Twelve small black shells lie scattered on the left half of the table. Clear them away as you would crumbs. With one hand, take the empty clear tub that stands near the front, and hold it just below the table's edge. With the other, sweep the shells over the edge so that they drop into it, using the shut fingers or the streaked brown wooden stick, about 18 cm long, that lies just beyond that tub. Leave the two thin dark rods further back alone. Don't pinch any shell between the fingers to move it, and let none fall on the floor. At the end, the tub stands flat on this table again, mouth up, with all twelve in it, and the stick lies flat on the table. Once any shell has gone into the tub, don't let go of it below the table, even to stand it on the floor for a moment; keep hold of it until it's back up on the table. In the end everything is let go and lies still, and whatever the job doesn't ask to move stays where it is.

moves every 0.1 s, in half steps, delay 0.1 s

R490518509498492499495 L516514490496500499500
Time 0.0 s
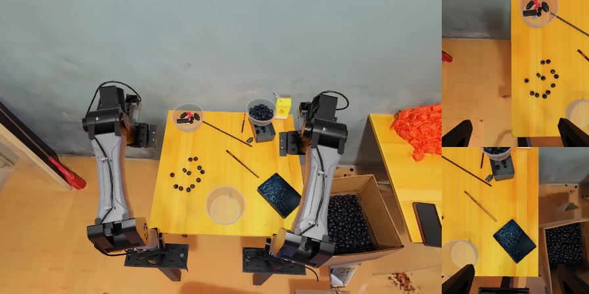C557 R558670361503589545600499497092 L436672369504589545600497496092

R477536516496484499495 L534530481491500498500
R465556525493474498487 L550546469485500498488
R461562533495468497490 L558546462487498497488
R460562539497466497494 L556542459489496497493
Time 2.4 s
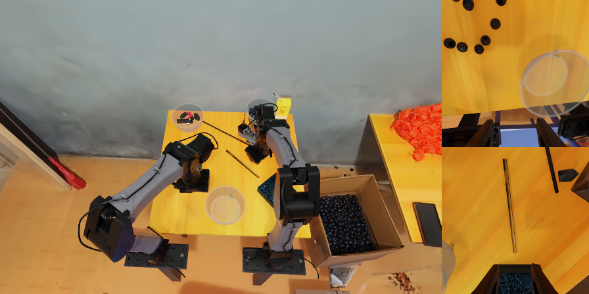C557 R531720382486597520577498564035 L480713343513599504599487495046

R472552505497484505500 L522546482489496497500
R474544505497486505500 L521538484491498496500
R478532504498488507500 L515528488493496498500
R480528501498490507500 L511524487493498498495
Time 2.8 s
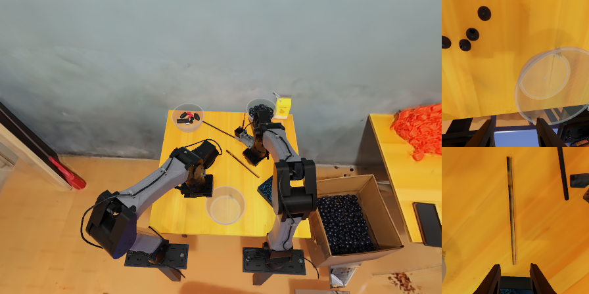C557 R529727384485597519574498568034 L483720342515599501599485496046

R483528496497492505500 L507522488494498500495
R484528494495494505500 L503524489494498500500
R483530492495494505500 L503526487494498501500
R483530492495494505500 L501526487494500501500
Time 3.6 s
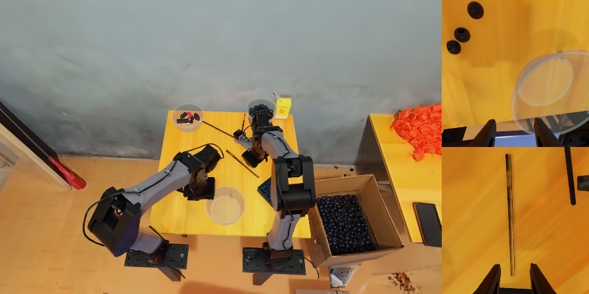C557 R529732384485597519573498568034 L485725342515599502599485496042

R483512492495494505500 L498506486494500501500
R483512492495494505500 L498506486492500502500
R485510491495494505500 L497506486494498501500
R492506492 L498504490
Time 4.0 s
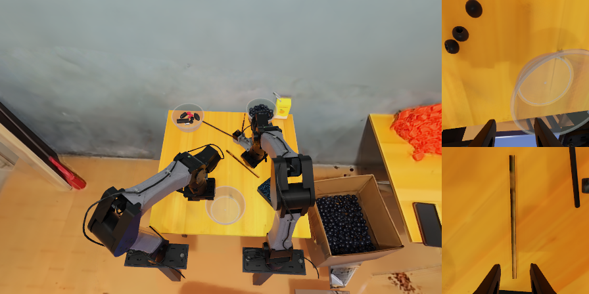C557 R528733384484597518572499569034 L485725341516599501599484496042

R497504495 L498504492
R499502496
hold
hold
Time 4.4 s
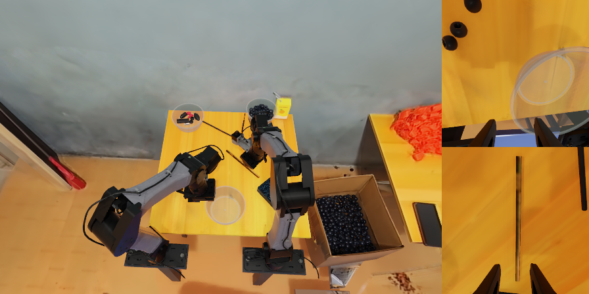C557 R527733383482597517571501571034 L485726341516599500599484497042

hold
R502518500 L499516496
R503534503 L502532493
R503546505 L505542495
R502542510 L511540503
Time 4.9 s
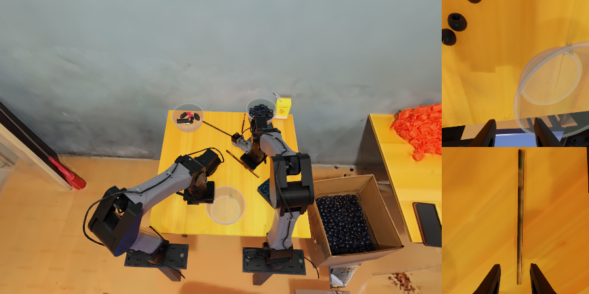C557 R527738382482597514571503571034 L484730338513599497599487497042

R503532514506502499500 L515532511505500495500
R502522516508502500500 L516524514505500495500
R502518516508502500500 L516518513505500495500
R503516514506502500500 L513516511505500497500
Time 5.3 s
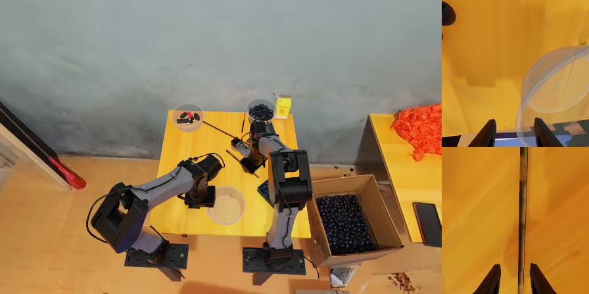C557 R527743382482597514571503571034 L484734338514599497599486497042

R503514514 L513516509
R503510512 L511512510
R502510510 L509512510
R504512509 L509514510
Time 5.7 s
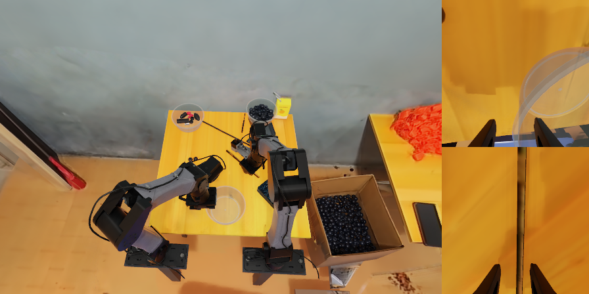C557 R527746383482597515571502571034 L485737338514599497599486497042

R504510507 L506512509
R503510505 L506506509
R504510501 L507502511
R504510501 L504500509
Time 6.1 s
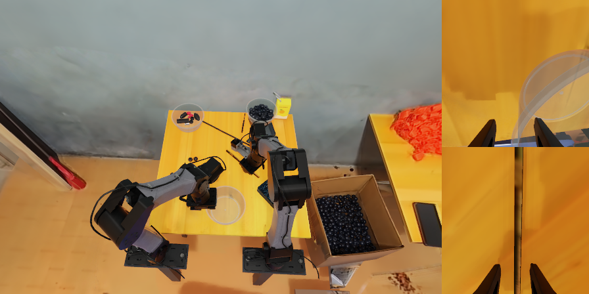C557 R526746384482597517571501571034 L486738338514599498599486497042

R504510501 L504500509
R504510499 L504500507
R504510499 L504500507
R503510497 L501500506
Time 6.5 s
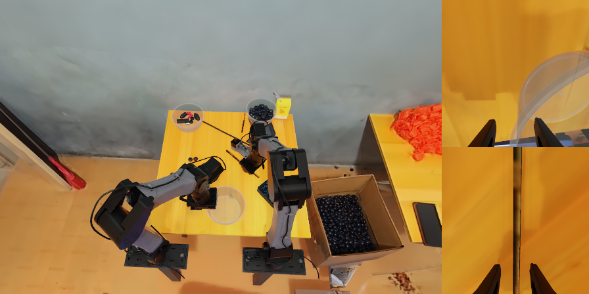C557 R526746384481597518571501571034 L486738338515599498599485497042

R503510495 L501500504
R503510495
R502508493
R502508493
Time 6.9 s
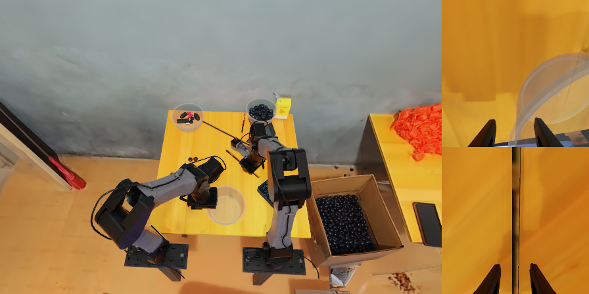C557 R526746385481597518571500571034 L486739339515599499599485497042

R500508494
R502510493498502499466 L500498500500500500460
R502508493498502499466 L500498500500500500460
R504510491495502497487 L500498500500500500482
R506510490495502497494
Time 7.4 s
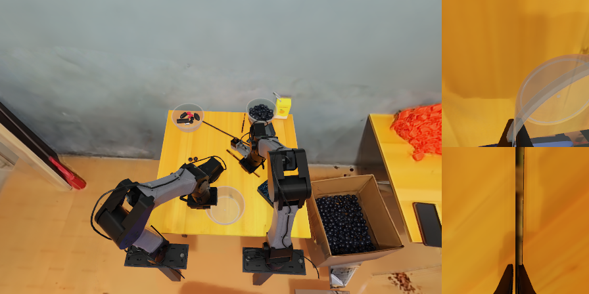C557 R526746385481596519571500571007 L486739339515599499599485497004

R506510490495502497494
R506510490495502497494
R506510490495502497494
R506510490495502497494
R506510490495502497494
R504510491495502497494
R504510491495502497494
R506510490495502497494
R506510490495502497494
R506510490495502497494
R504510491495502497494
R506510490495502497494
R506510490495502497494
R506510490495502497494
R504510491495502497494
R504510491495502497494 L500474502
R506510490495502497494 L500450502
R506500490495502497494 L494424501
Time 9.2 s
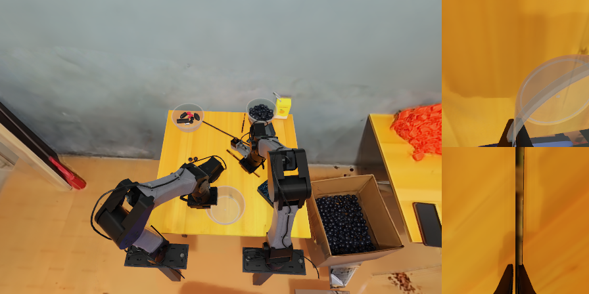C557 R526746385481596519571500571007 L487736340516599499599484497004

R506490490495502497494 L481410497
R504484491495502497494 L469418491
R504464491495502497494 L440442491493502506498
R502446491495504497494 L414464495491502506498
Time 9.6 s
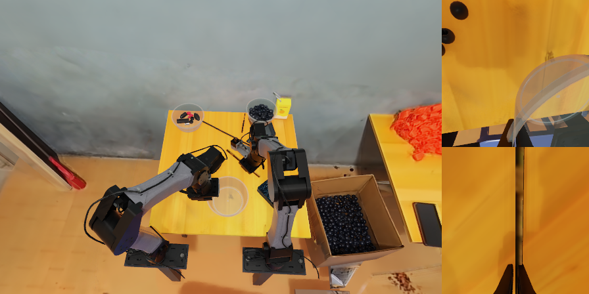C557 R526746385481596519571500571007 L487723342518598503598482497004

R504434491495504497494 L408476497491504506498
R498424490498508499494 L411484498493508504498
R490414492502512500494 L415490499494512501498
R484406494506516500494 L412494504494512500498
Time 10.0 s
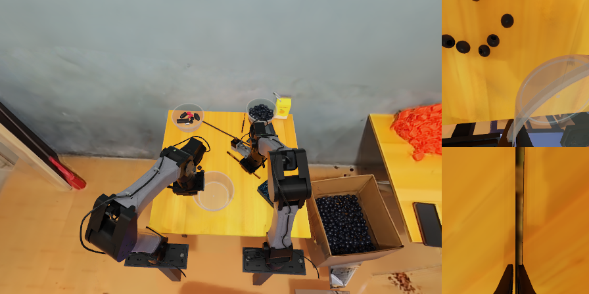C557 R526744382481597513572505570007 L472721346515599502599485502004

R484410504510514499494 L435494496496512499498
R480416503510518499494 L437496495496514499498
R475426500508522500494 L434496498495514497498
R469428493508526500494 L419498504495512497498
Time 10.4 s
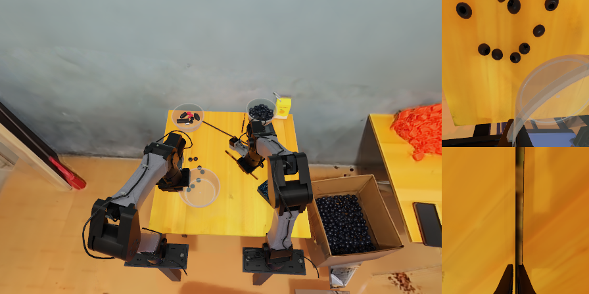C557 R522739379480597513575506566007 L461721349514599502599486501004

R479432497510522499494 L438498499495512497498
R482438492510524499494 L444498500495514497498
R482446486508526500494 L438500501493514496498
R476452479506530500494 L423502507493512496498
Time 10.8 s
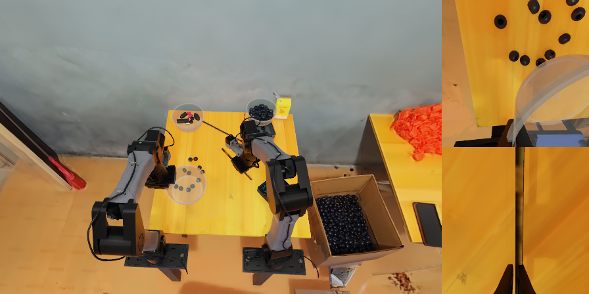C557 R517736378480597515580507559007 L449721352514599503599486501004

R482454486506524500494 L443502502493510496498
R482454488508526500494 L447502501493514496498
R484454486508528500494 L441502503495514495498
R476454479508530500494 L424502509493510496498
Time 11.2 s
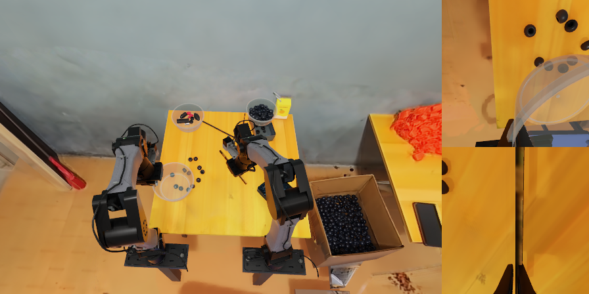C557 R513735374480597514584510553007 L439721355514599502599486500004

R483454490510526499494 L442502500493510496498
R485454491513526501494 L447502501493512496498
R489456488513528501494 L440502501493512496498
R483456484513530501494 L423504505493508496498
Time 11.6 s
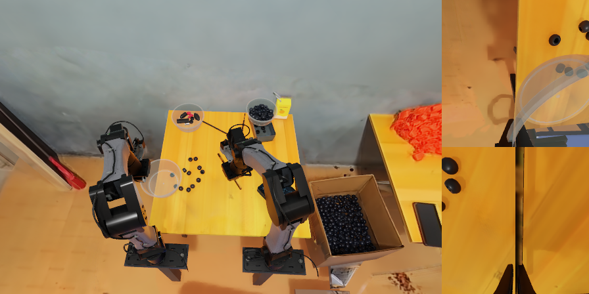C557 R509735368481597513589511543007 L426721359514599502599486499004

R484452496515526502494 L440506499493506496498
R485454498515526502494 L443506496493508496498
R486456495515528502494 L442504498492510494498
R484458487515530502494 L425504505492508494498
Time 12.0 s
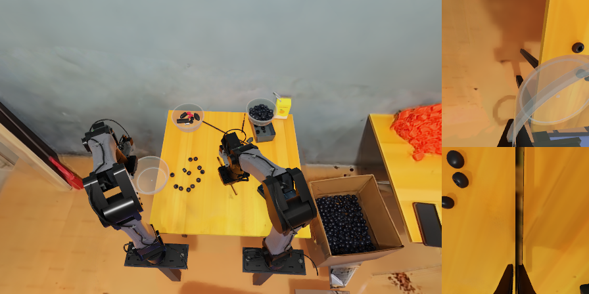C557 R506735363482597513593512535007 L415721362514599503599486499004

R488456495516526504494 L441506496490506494498
R490456494517528504494 L447510493490508494498
R490456492517530504494 L447512493490508492498
R487458483517530504494 L429514497490506492498
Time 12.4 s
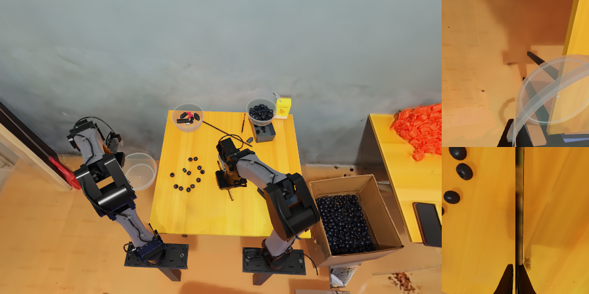C557 R504735359483597514595513527007 L404722366513599503599487498004

R490458494517526504494 L448514491490504492498
R493460489516530504494 L464536487490506492498
R492462484516532506494 L476556486490508492498
R492462477516532506494 L475564490490506492498
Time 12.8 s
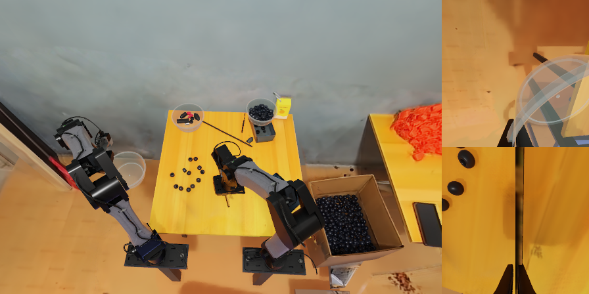C557 R502734352484597515598514517007 L395725367514599502599486498004

R492462484516530506494 L477580491493504496498
R494462491518530506494 L485588491
R496464491516530504494 L495598489
R498464499516524504494 L498584486497502495498
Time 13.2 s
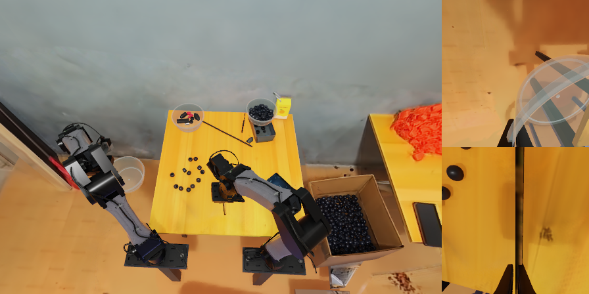C557 R500734345484597517599515507007 L392736368515599500599485497004

R500462506517522504494 L499588488
R502464508517520504494 L498590490
R501466504515518502494 L503604487
R500464508515514502494 L504586484497502495498
